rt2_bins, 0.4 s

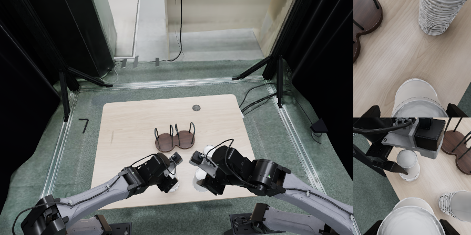R 140 -86 249, 30 54 -79, 87 -50 -1, 59. L 198 32 117, 33 -47 -82, -81 -58 0, 74. Camera -86 9 954, 56 -2 -83, -7 -100 -2

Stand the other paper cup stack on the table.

0 128 128 128 128 128 128 95 119 138 141 136 133 123 49
